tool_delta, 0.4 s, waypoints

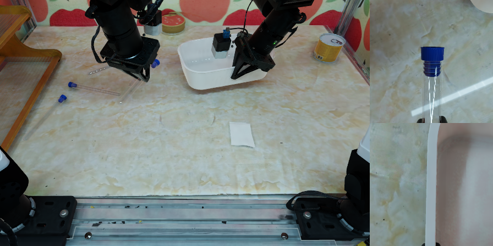R 130 403 541, -46 89 5, -24 -17 96, 4. L -92 349 463, 14 96 26, 91 -2 -41, 13. Camera 483, 0 74 68, 100 0 0

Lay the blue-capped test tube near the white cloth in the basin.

R559462516517511462496 L532488496487496543487
